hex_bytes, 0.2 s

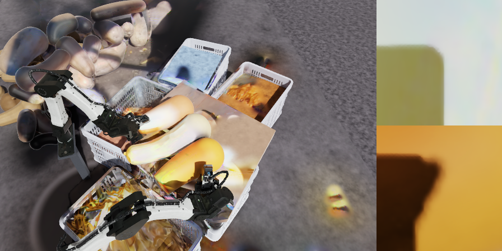R 73 1022 581, 0 30 95, 100 -1 0, 42. L -239 1052 873, 47 61 63, 45 45 -77, 90. Camera 1098, 0 77 64, 100 0 0

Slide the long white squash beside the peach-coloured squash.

8008008008008008008D581783A81B7BF8207E7002
